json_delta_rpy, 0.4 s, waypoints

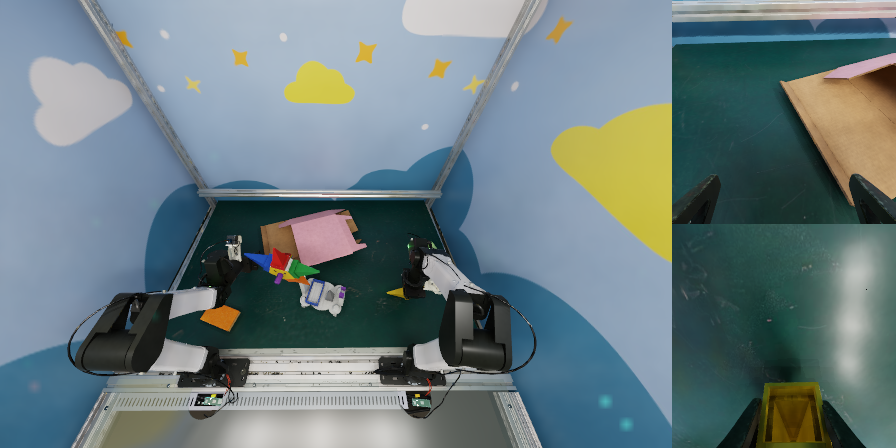R 238 -336 44, -2 -3 -100, -99 11 2, 38. L 388 289 79, 90 -5 -44, -5 -100 2, 92. Camera -52 -56 800, 63 -2 -78, -1 -100 2

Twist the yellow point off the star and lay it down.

{"right": {"position": {"x": -3.6, "y": -4.7, "z": -9.9}, "rotation": {"roll": -1.0, "pitch": -0.2, "yaw": -3.6}, "grip": 0.34}, "left": {"position": {"x": 0.0, "y": 0.0, "z": 0.1}}}
